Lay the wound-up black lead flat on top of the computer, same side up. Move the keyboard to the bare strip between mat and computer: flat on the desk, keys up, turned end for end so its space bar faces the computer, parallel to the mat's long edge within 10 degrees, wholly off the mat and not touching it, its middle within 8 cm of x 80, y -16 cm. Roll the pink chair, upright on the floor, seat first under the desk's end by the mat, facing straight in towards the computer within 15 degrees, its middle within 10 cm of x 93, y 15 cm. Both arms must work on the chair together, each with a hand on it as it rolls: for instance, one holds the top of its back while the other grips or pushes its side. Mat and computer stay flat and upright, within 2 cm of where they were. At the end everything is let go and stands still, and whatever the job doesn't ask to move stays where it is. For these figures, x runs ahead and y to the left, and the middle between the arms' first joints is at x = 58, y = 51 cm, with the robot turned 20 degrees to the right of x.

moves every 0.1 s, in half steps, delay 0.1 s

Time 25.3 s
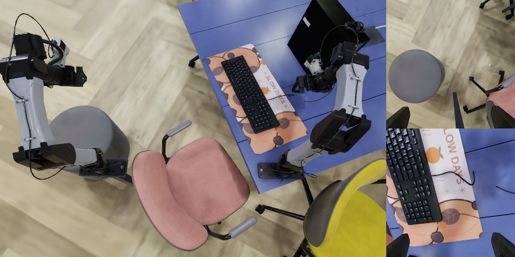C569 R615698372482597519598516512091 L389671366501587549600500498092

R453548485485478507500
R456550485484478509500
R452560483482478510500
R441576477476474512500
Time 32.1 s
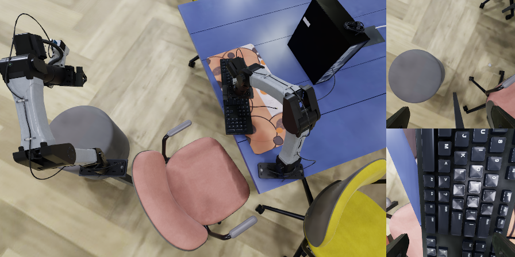C569 R549731385496598517600502506092 L389671366501587549600500498092

R482476605532510470500
R482476605532510470500
R485474597531510471500
R494474576526510478500
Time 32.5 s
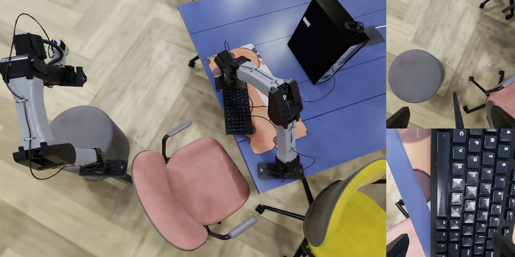C569 R544731398509596527599488506092 L389671366501587549600500498092

R499472567524510482500
R498472562523510483500
R495472559521510485500
R496476551520510486500
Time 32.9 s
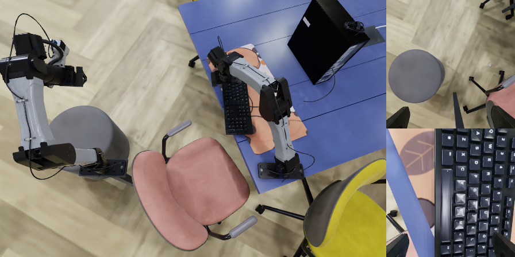C569 R541731407517593533598480505092 L389671366501587549600500498092

R498476544518508487500
R500474540518508490500
R500474537518508490500
R501476536516508491500
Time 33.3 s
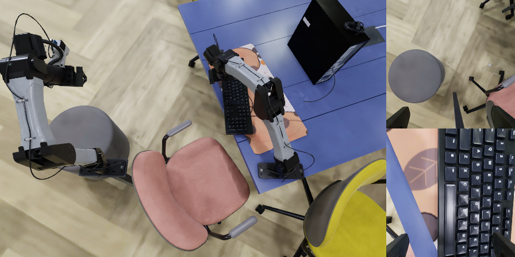C569 R540731411522591536597475504092 L389671366501587549600500498092

R500476534516508491500
R502478533516508491500
R504476526515508493500
R505476522513508494500
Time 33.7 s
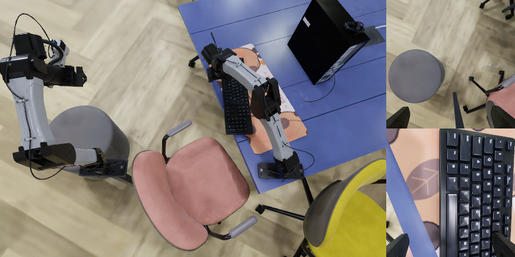C569 R539731414524589538596473503092 L389671366501587549600500498092

R507476518512508495500
R507476518513508497500
R506478516511508498500
R506478516511508498500
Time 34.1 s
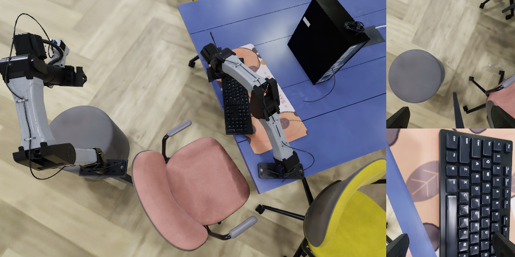C569 R539730415526588539596471503092 L389671366501587549600500498092

R506482513510506499500
R505490509506504498500
R504494505
R503496503
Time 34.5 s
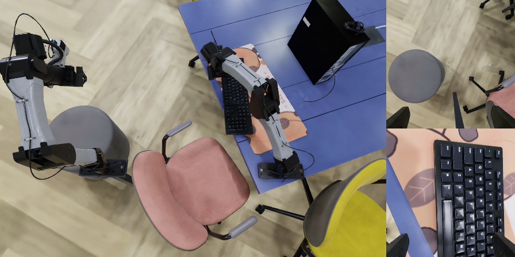C569 R539728416527587542595470499092 L389671366501587549600500498092

hold
hold
hold
R509520498497498500500
R516538497496496501500
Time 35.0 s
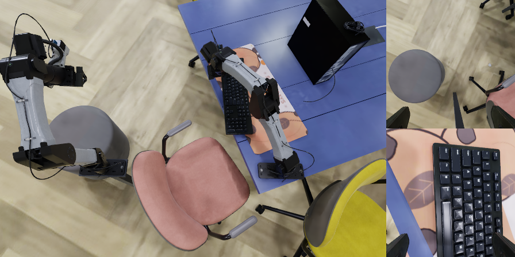C569 R539728417528586543595470498092 L389671366501587549600500498092

R526544494493496498500
R531528490493496498500
R533500498
R540486500
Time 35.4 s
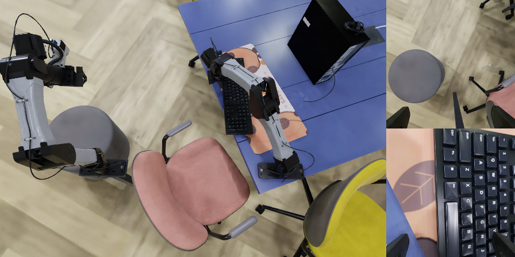C569 R541737416529586541595469500092 L389671366501587549600500498092

R541474502
R547474502
R555472503498502501500
R561474506499508498500
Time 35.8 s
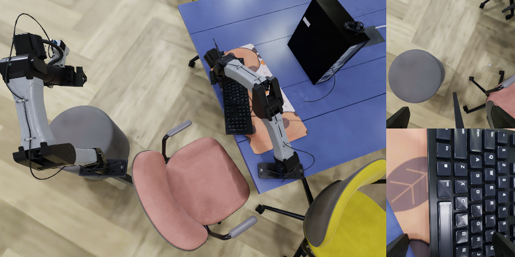C569 R544738416527587541596470500092 L389671366501587549600500498092

R556474507497510500500
R554474504498512501500
R559472507500518500500
R575472507500524500500
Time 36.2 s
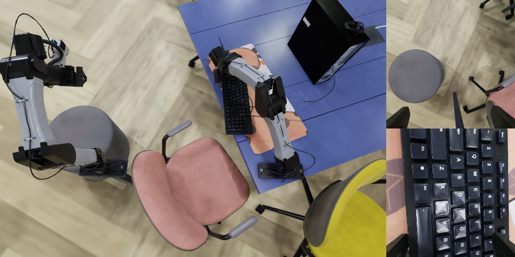C569 R548738417528588538596471497092 L389671366501587549600500498092

R590472510499528498500
R597472512500530497500
R603470512502532496500
R603470512502532496500
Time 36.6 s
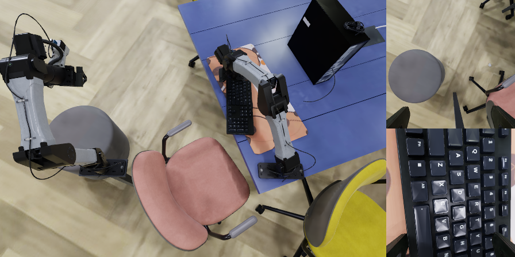C569 R556738416530590532595473489092 L389671366501587549600500498092

R602470508503534495500
R600470506503534495500
R598470503503532495500
R601470501503532495500
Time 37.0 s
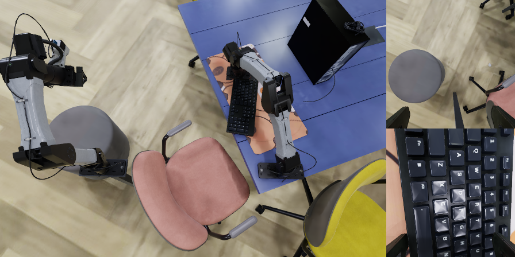C569 R565738416533591526594473478092 L389671366501587549600500498092

R602472497503534495500
R603472491500534494500
R605474484500534494500
R602472484500534494500
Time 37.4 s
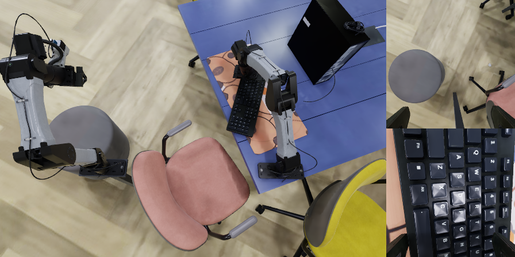C569 R576738415535592518589473464092 L389671366501587549600500498092

R600474478500532494500
R599474474500532494500
R596474468498532494500
R596476465498532494500
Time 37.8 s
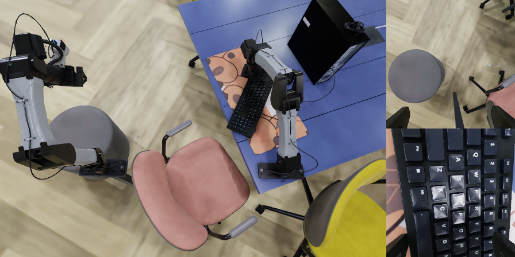C569 R586737413536592512584474452092 L389671366501587549600500498092

R597480462498532494500
R594480459498532494500
R591482456496532495500
R590484452495532494500
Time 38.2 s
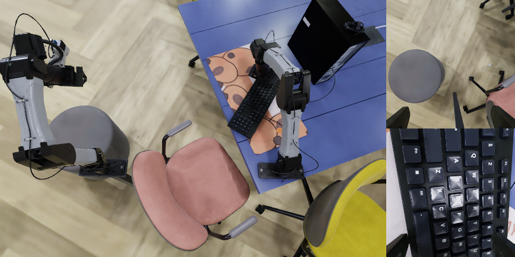C569 R594737410536593507578474443092 L389671366501587549600500498092

R589484447493532495500
R588486446493532495500
R587486442493532495500
R583486440493530495500
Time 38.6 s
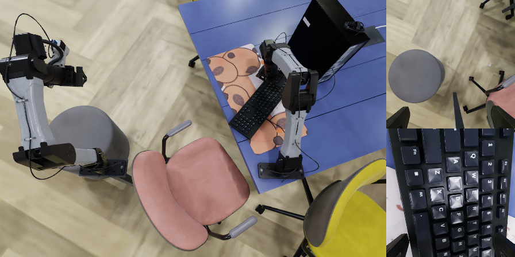C569 R604737405535594499568474432093 L389671366501587549600500498092

R579486438495530497500
R576486435495530497500
R573488432493532498500
R571488432493532498500
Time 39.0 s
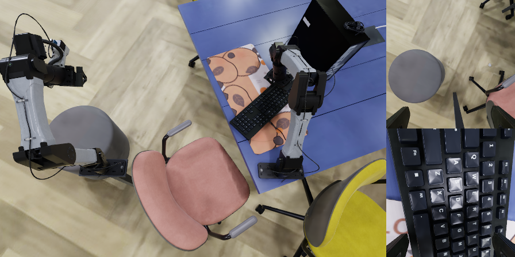C569 R613736399533594493559474424093 L389671366501587549600500498092

R567490427493530498500
R563490425493530498500
R549488440495522497500
R541490444493520498500
